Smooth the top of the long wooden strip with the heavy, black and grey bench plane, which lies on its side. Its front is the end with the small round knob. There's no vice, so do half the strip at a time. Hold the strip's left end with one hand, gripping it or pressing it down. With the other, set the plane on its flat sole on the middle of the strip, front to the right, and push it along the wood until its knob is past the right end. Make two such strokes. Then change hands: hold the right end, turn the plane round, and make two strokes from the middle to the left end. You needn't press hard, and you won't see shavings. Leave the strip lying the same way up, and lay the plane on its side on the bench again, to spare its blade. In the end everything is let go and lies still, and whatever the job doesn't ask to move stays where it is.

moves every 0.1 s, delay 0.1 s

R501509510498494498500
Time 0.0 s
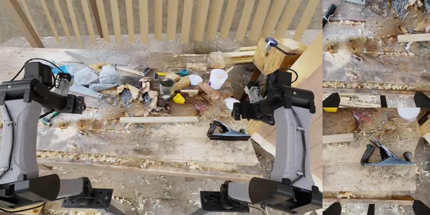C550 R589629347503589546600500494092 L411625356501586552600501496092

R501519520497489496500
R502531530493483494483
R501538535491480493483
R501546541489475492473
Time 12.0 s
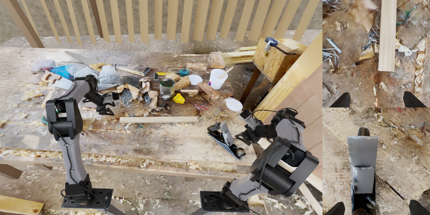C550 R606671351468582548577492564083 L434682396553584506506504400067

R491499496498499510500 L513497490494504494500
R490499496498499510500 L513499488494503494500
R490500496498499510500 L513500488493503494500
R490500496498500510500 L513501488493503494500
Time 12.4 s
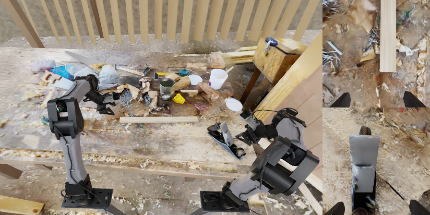C550 R606670351468582548576492565083 L434681396553584506504505400067

R490500496498500511500 L513501488493503494500
R491500496498500509500 L512501489494502495500
R493499497498500507500 L509501492495501496500
R495498498499500504500 L505500495497500497500
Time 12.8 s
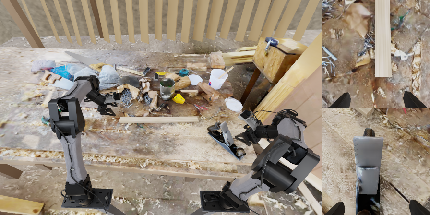C550 R605671351462580546576498565083 L437682394556583502502501400067

R498498499 L501500497
hold
hold
L498501501
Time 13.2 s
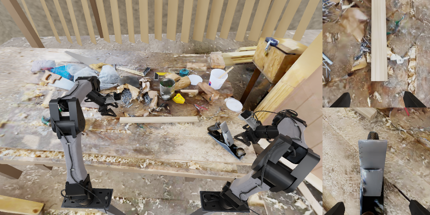C550 R603670350460579546576501565083 L438681393558581500501499400067

L498501501
L498501501
L498501501
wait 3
R500509507501504496500 L498508504503498502500
R500516513503509493500 L497514508506495503500
R493532518502510494500 L502527506505495503500
R487541520501510495500 L506529506505495503500
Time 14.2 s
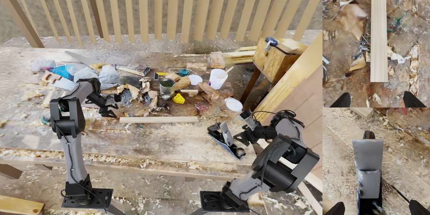C550 R603674352462579547578500563083 L438686393558581499502497400067

R486538525503507495500 L512524510506496503500
R488535527503506495500 L517521511505498503500
R491528523503504496500 L518519510505499503500
R492526517501503498500 L516520508504499503500
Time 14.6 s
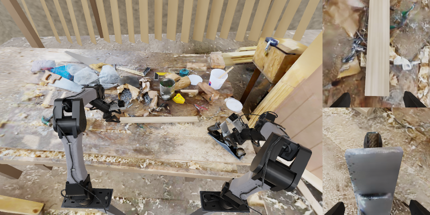C550 R596685357463580547579500561083 L442695392558581501505498400067

R495518510501503499500 L512521504502498503500
R497512506 L509519503501498503500
R497506501501500499500 L506514503502499503500
R495503498500498501500 L504510503502500503500
